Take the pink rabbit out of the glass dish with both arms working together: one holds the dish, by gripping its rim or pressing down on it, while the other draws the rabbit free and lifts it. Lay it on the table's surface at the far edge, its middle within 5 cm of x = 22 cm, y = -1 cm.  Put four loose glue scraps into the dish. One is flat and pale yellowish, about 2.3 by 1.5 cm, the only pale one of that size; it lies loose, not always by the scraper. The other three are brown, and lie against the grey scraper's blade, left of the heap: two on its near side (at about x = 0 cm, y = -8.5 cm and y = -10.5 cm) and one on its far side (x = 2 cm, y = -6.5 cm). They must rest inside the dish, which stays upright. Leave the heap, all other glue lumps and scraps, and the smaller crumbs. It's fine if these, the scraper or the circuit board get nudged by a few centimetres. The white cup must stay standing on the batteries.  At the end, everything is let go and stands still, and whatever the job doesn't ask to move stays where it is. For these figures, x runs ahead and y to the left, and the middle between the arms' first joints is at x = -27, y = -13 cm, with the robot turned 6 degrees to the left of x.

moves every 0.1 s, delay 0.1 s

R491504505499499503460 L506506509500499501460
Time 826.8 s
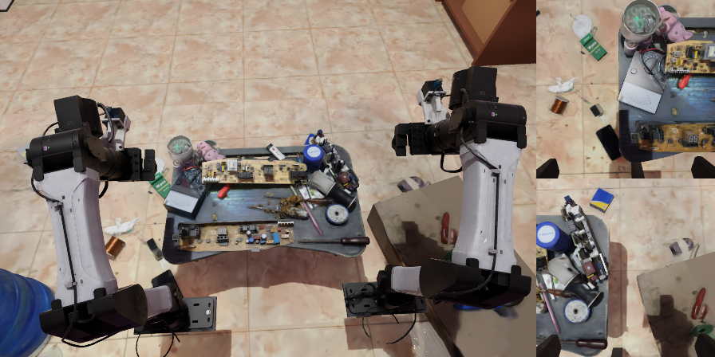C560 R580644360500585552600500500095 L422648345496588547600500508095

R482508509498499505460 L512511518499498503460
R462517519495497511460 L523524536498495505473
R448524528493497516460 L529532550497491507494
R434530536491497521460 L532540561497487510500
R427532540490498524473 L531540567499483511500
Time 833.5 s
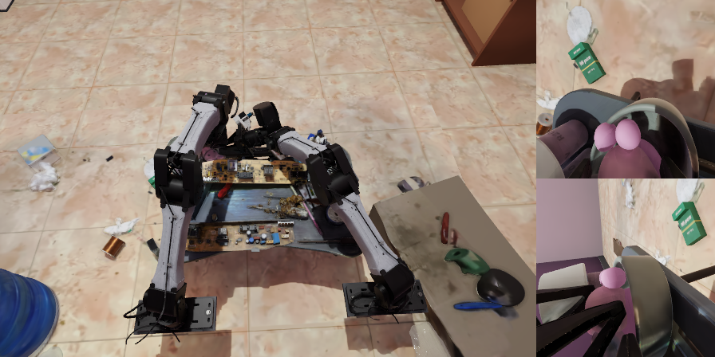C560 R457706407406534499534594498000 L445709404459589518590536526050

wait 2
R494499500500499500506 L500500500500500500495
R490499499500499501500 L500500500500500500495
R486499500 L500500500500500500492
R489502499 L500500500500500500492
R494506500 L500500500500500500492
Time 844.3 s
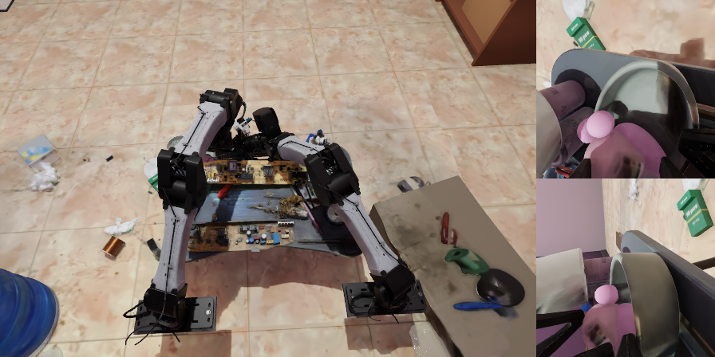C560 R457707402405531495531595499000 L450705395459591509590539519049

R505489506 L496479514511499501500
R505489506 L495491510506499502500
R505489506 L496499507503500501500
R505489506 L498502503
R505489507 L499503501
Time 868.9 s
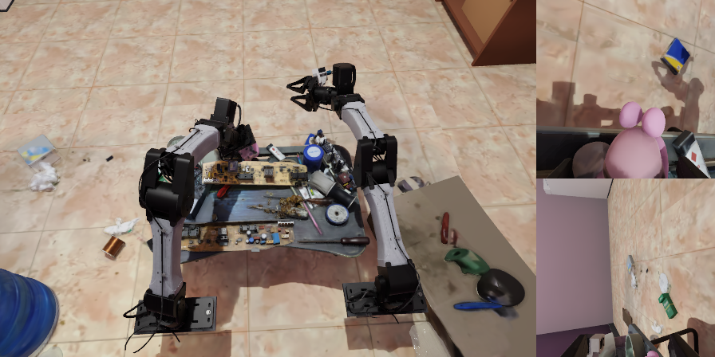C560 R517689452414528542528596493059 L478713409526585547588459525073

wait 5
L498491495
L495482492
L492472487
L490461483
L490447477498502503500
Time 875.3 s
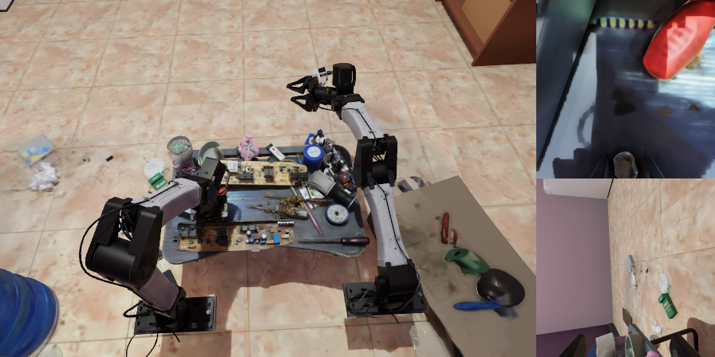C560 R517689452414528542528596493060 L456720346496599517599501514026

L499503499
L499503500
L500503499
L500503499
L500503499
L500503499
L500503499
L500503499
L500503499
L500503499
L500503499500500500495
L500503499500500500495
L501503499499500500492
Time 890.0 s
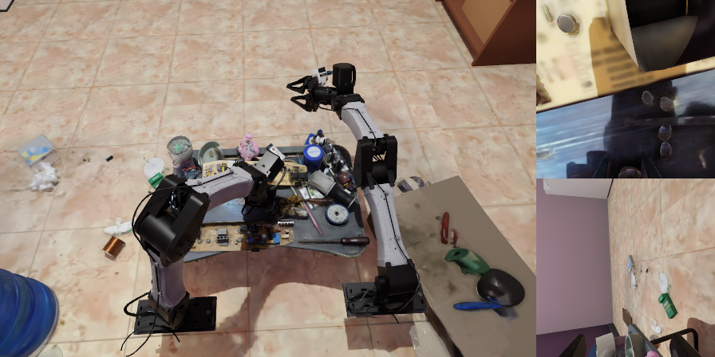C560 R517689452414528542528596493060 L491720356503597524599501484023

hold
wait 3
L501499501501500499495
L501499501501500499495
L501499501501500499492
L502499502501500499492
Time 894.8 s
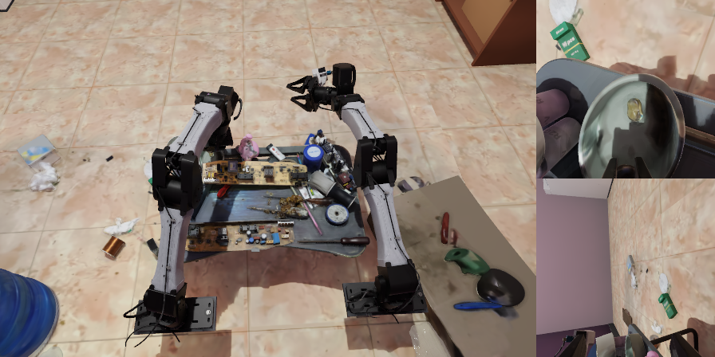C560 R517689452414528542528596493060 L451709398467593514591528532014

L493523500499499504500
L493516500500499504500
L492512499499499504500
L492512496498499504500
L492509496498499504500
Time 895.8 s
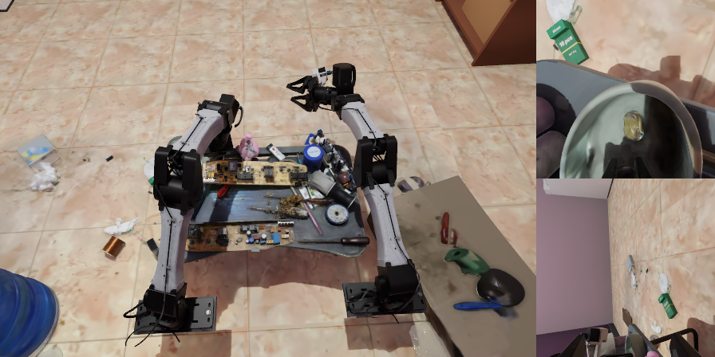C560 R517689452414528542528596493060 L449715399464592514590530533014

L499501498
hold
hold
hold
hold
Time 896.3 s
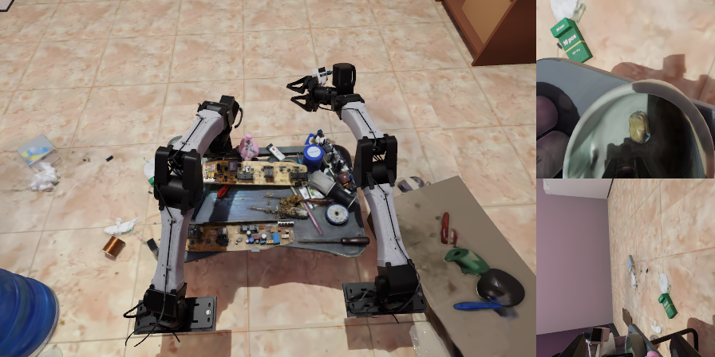C560 R517689452414528542528596493060 L449715398463592513589532532014

hold
hold
hold
L501489501501500499514
L501479501501501499512
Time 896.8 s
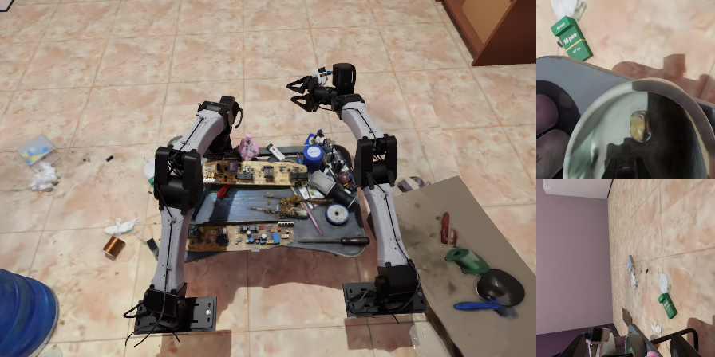C560 R517689452414528542528596493060 L449715398463592512589532533018

L502463501503501499508
L502452500505501499500
L509439490507502498500
L515426481511503496500
L530431463509507493500
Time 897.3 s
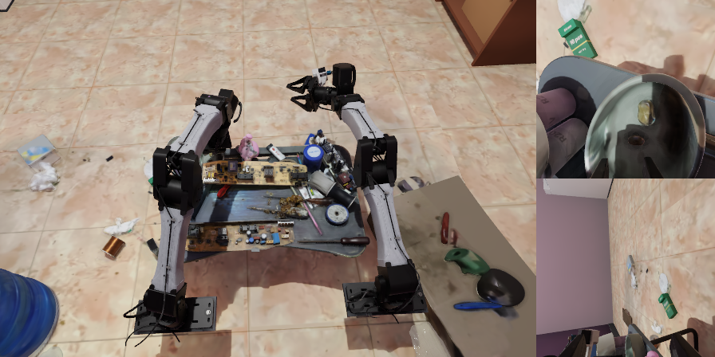C560 R517689452414528542528596493060 L449705396463592514589531533026

L545446448505512490500
L556470439501515488500
L561488439498516486500
L561494440498516484500
L561491442498515483500
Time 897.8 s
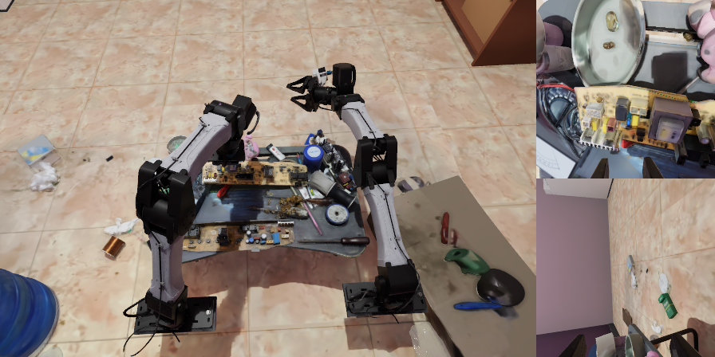C560 R517689452414528542528596493060 L468694372474595517596524515026

L561487442499515482500
L562486441499515482500
L557498445498514482500
L553509451498512483500
L537527472499507487500
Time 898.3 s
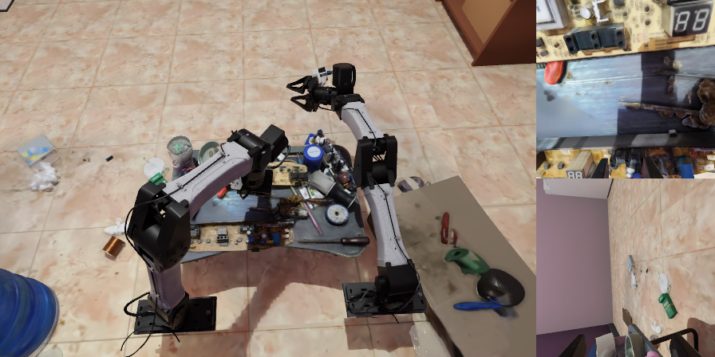C560 R517689452414528542528596493060 L489695349491598515599511492026

L525539492501503489500
L516540506503500490500
L513539510503500491500
L513535510503500492500
L511530508503500493500
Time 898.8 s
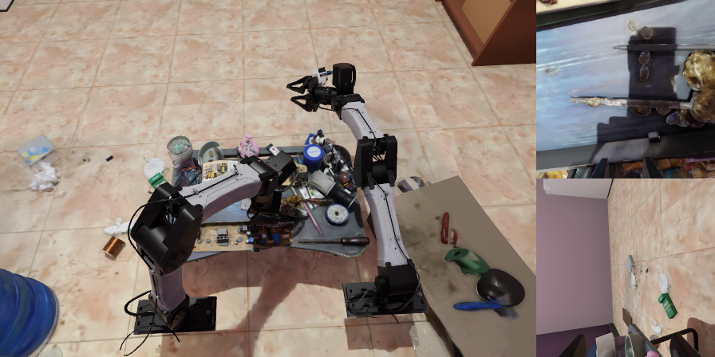C560 R517689452414528542528596493060 L493712345495599514599507490026

L511517506503500493500
L510506505502500494500
L509500504502500494500
L507499503501501495500
L506499502500501496500
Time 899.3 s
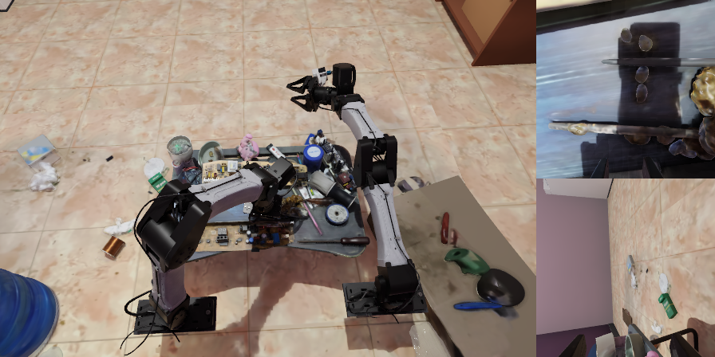C560 R517689452414528542528596493060 L494716347497599516599505491026

L505499500500501496500
L504499500500501497500
L502499500
hold
hold
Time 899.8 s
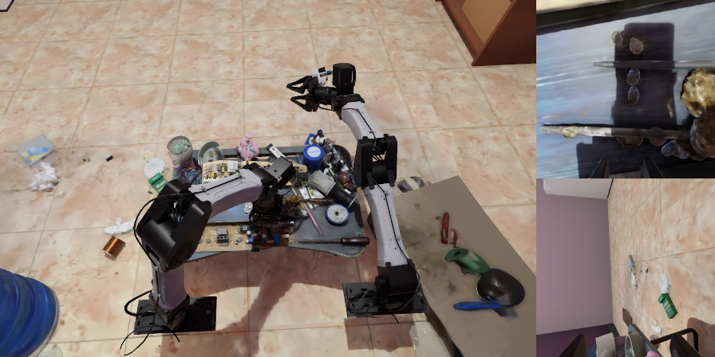C560 R517689452414528542528596493060 L495716347500599516600502491026

hold
hold
L500498500
L500498500
L500498500
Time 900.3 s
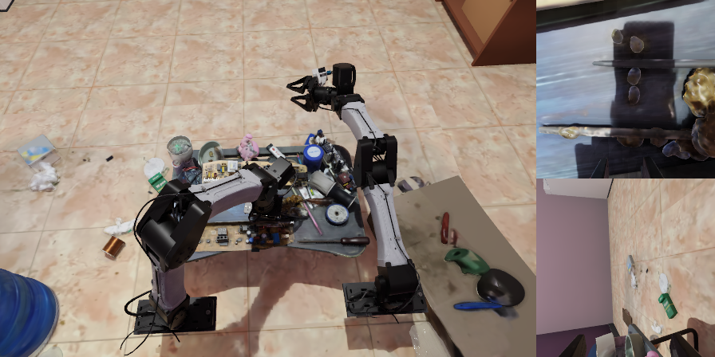C560 R517689452414528542528596493060 L495717347500599515599502490026

L500498500
L501498501
L501501500
L501504500
L501506499
L501508499
L502509500
L502508501
L502506501
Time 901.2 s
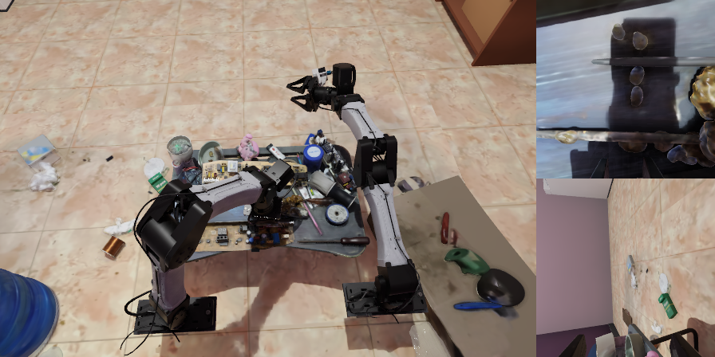C560 R517689452414528542528596493060 L495719346500599516599501490026

L501506500
L501505499
L500505499
L500505498
L500505499
L500505498
L499505499
L499505499
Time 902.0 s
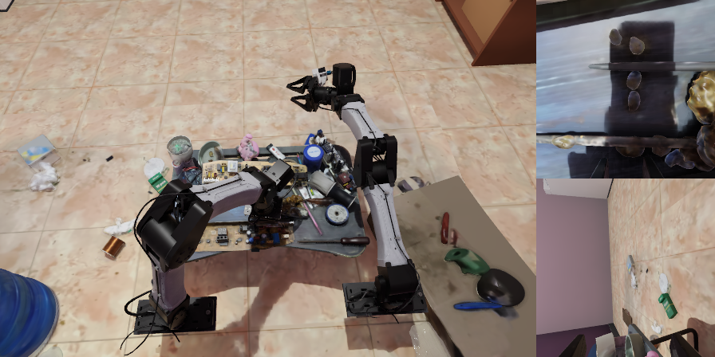C560 R517689452414528542528596493060 L495719347501599516599501490026

L499503500
L499502499
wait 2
L499501501
L499502504
L500502506
L501502507
L502501509
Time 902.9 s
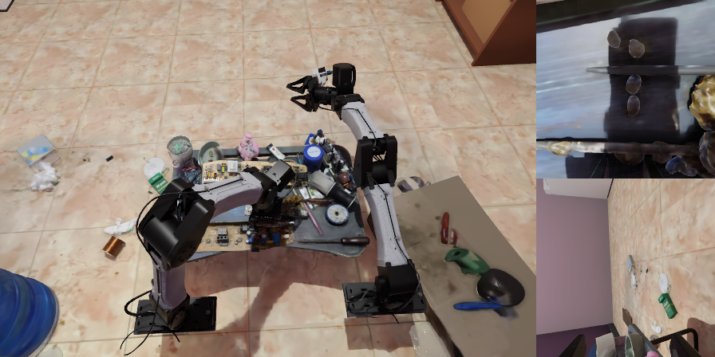C560 R517689452414528542528596493060 L495720347500599516599501490026

L502500510
L501500509
L501500508
L501500507
L501500507
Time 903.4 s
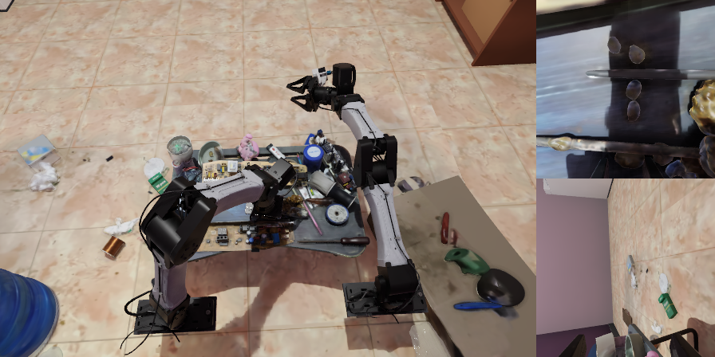C560 R517689452414528542528596493060 L495720348500599515599502490026

L501500506
L501500506
L501500506
L501500504
L501500503
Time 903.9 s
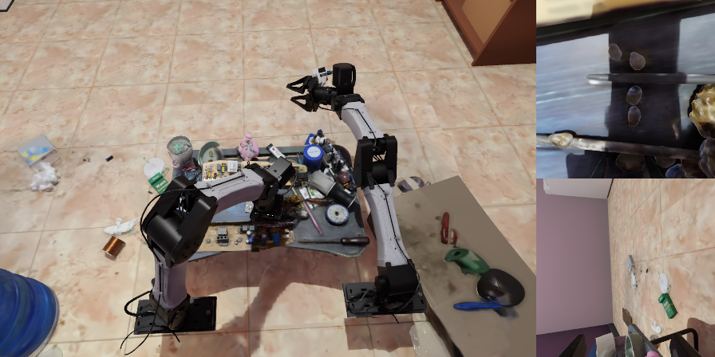C560 R517689452414528542528596493060 L495720349500599515600502490026

hold
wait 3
L501500501500500499495
L500500501500500500495
L501500501500500499492
L501500499500500500492
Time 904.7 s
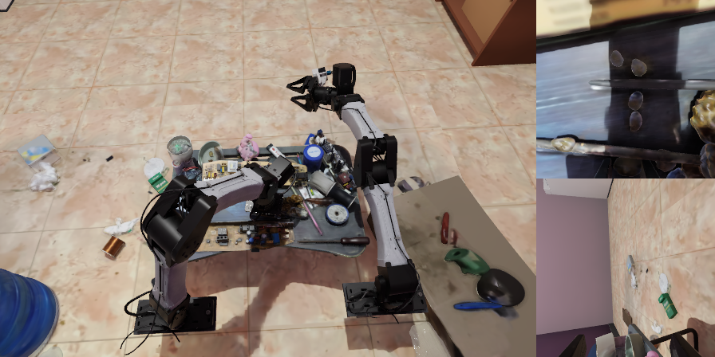C560 R517689452414528542528596493060 L495720350500599516599502490019

L501500499500500500492
L501500499500500500492
L501500498500500500495
L501500498500500500495
L501500499500500500506
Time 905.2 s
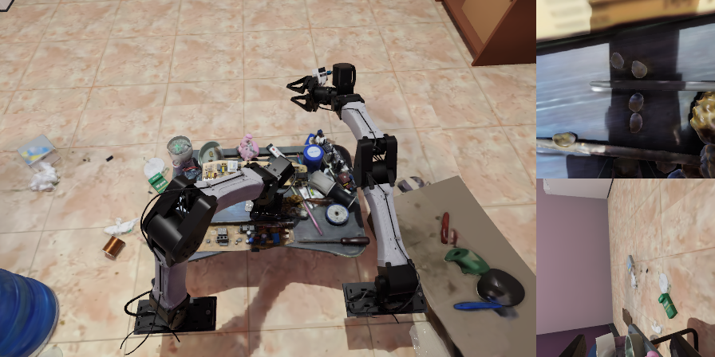C560 R517689452414528542528596493060 L495720350500599516599502490018

hold
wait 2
L500489497
L499479495
L498460492500498500500
L498442491501497501500
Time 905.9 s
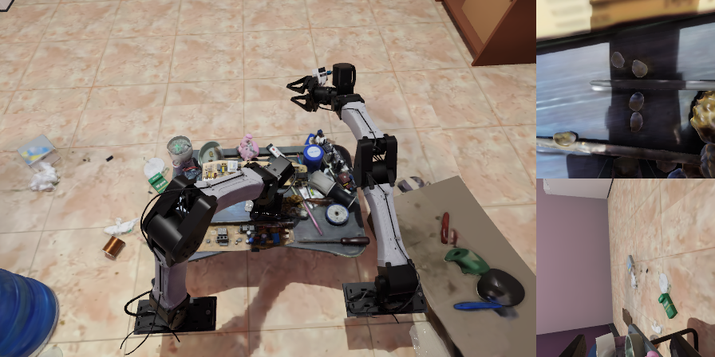C560 R517689452414528542528596493060 L495719350499599515599502490018

L492420495503494502500
L483407499504491504500
L462425518504487508500
L444449533504484511500
L428475547503482514500
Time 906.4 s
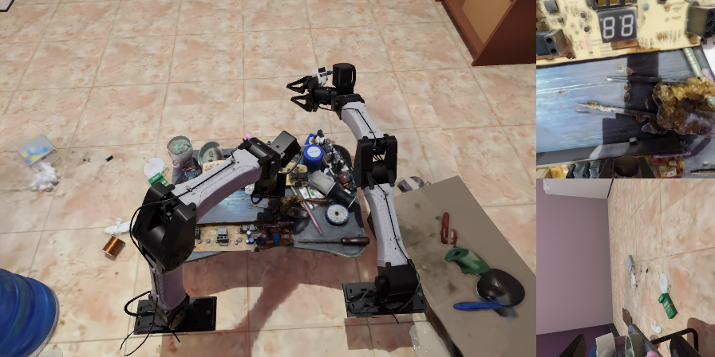C560 R517689452414528542528596493060 L493693357497597522600503500018

L425489553503483515500
L433496556503486514500
L438495557504488513500
L440491560505489512500
L439489561506489512500
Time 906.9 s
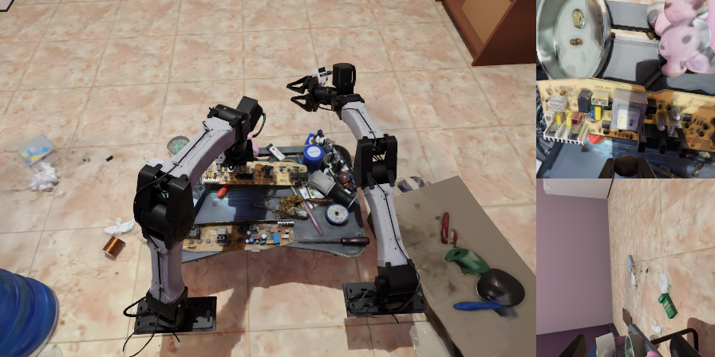C560 R517689452414528542528596493060 L469693380480595524596515523018

L444495552504490512500
L450502543502491511500
L465516524496495509500
L477527511491499507500
L487531499489501506500
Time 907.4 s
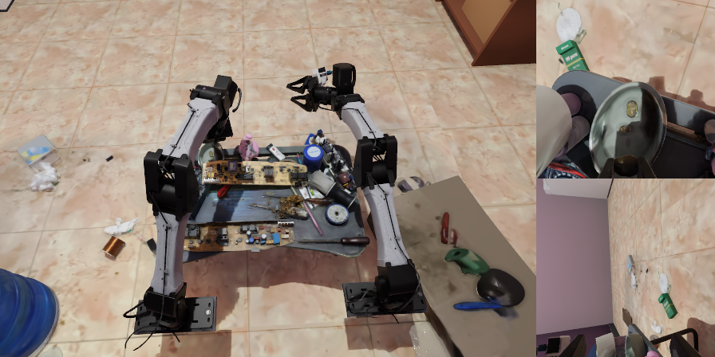C560 R517689452414528542528596493060 L451699402467591524590523537018

L491531496490501504500
L493524495494501503500
L493519497497500502500
L493519497
L494519499
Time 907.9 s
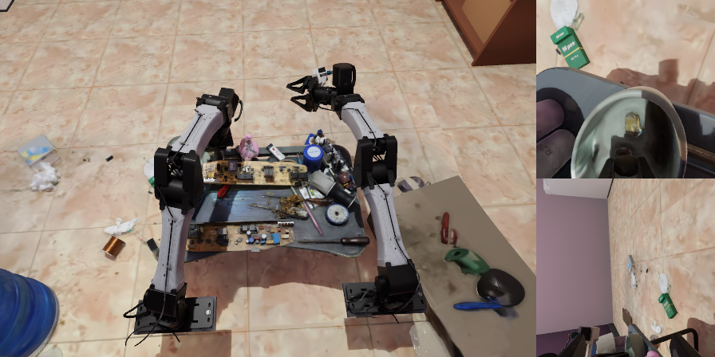C560 R517689452414528542528596493060 L450712401465592516590528534018

L494512499
L495504501
L495499500
L494498499
L494498497
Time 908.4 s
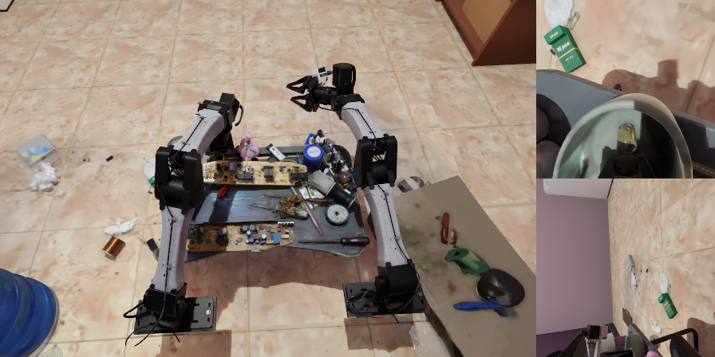C560 R517689452414528542528596493060 L450715401465592517590527534018

L494498496
L494498496
L496498496
L497497497
L498497497
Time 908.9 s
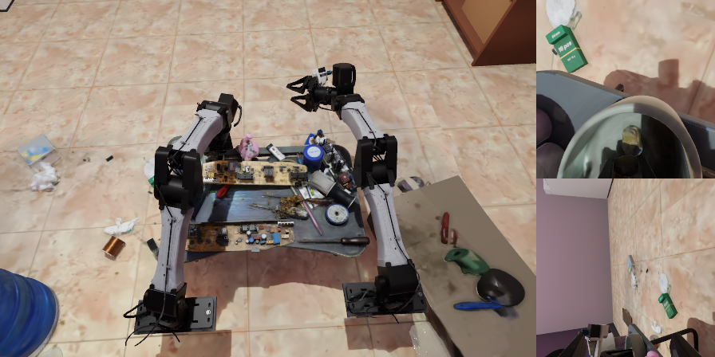C560 R517689452414528542528596493060 L449716401464592516589529534018

L499497498
L500497499
L500496500
L501496501
L501496501
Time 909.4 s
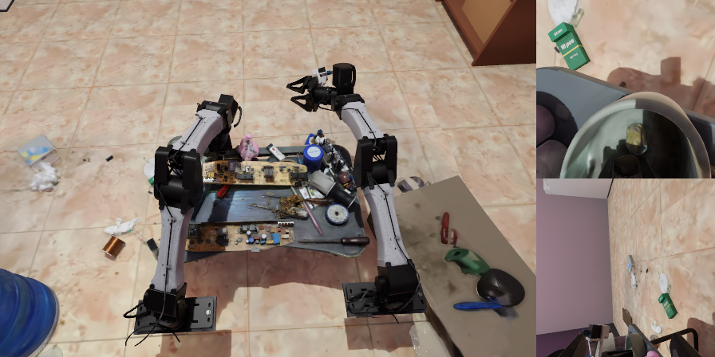C560 R517689452414528542528596493060 L448716400464592515589530534018

L501496502
L501496502
L501496502
L501486502502500500514
L501475502502500500505
L502459502504500500500
L502446501507500499500
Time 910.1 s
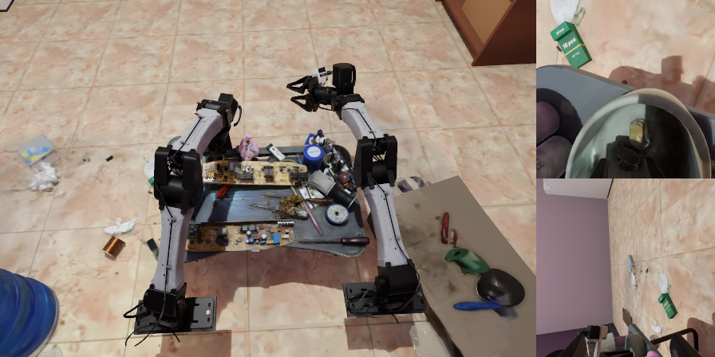C560 R517689452414528542528596493060 L448713400463592515589530534025

L511437488508502498500
L519429478510504496500
L536446460506508494500
L552469446500513492500
L562493438495515490500
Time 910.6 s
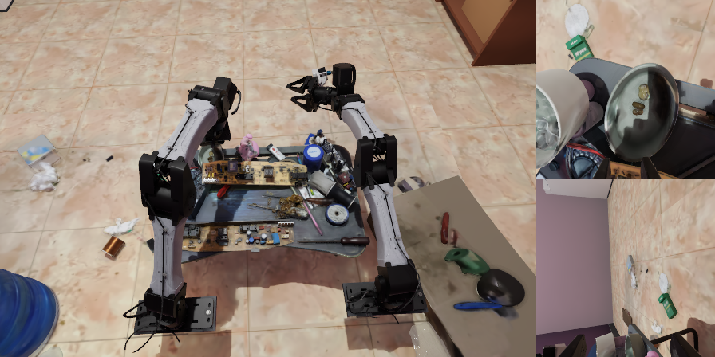C560 R517689452414528542528596493060 L455689390467591525592525529023

L566506439493515487500
L565507440494514486500
L565502441495513485500
L566498441496513484500
L567498440495513484500
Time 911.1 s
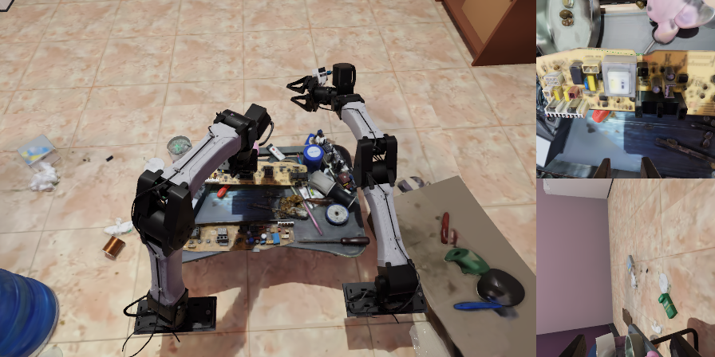C560 R517689452414528542528596493060 L477691367481596521598519506023

L562508443494512485500
L559518447493512485500
L542536467495506489500
L529548487497502491500
L519550501499499492500
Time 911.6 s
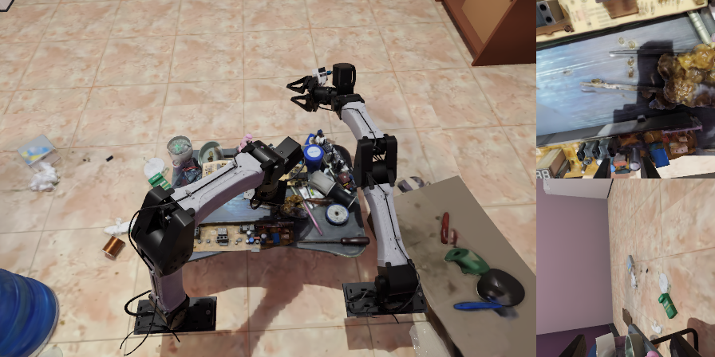C560 R517689452414528542528596493060 L497699345495599516599507486023

L514551509500497493500
L513547508500498494500
L512543506500498495500
L511529504500498495500
L510518504500498496500
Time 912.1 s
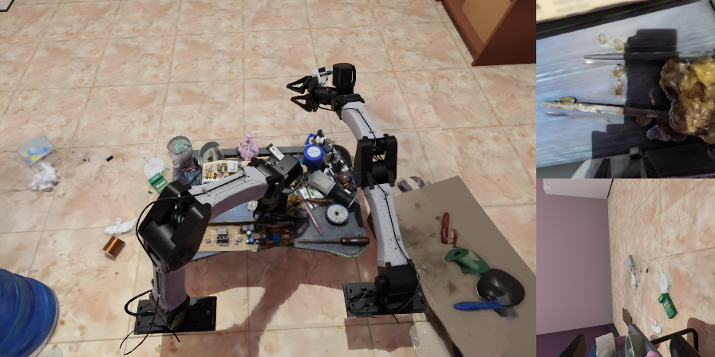C560 R517689452414528542528596493060 L498713347497599517599505487023

L509511502499498496500
L507510500498499497500
L506511499497499498500
L505511498497499498500
L504509498498499498500
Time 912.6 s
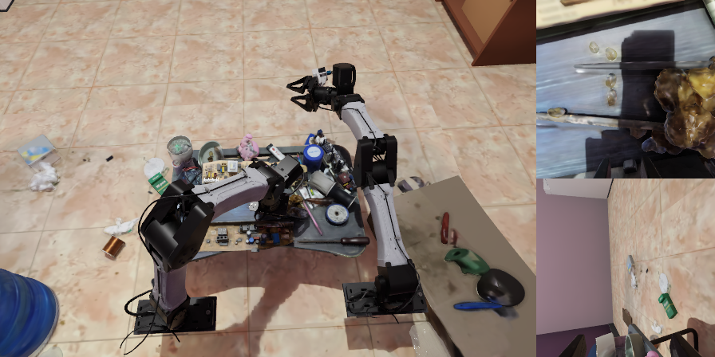C560 R517689452414528542528596493060 L499715347499599517599503487023

L503505499
L501502499
hold
L498502499
L498501499
